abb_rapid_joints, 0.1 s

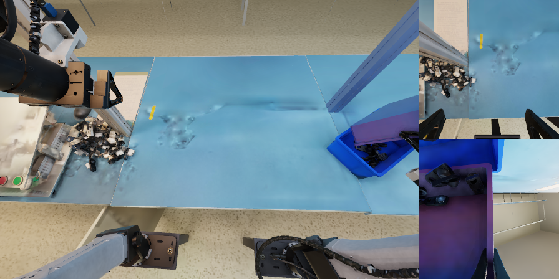R joints -65 113 93 -83 -63 82, 282 -453 203, 77 47 -43, -48 87 10, 7. L joints 12 76 98 -83 6 11, 276 251 320, 48 0 -88, -1 -100 -1, 93. Camera 55 3 566, 48 5 -88, 5 -100 -3
T_ROB_R: MoveAbsJ [-64.6,112.6,93.0,-83.0,-63.5,82.4], vmax, fine, tool0;
T_ROB_R: g_MoveTo 7.1;
T_ROB_L: MoveAbsJ [12.1,76.4,97.9,-83.2,5.7,11.0], vmax, fine, tool0;
T_ROB_L: g_MoveTo 93.2;

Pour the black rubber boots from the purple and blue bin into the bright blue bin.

T_ROB_R: MoveAbsJ [-68.5,112.3,82.0,-79.7,-77.8,73.5], vmax, fine, tool0;
T_ROB_R: g_MoveTo 0.0;
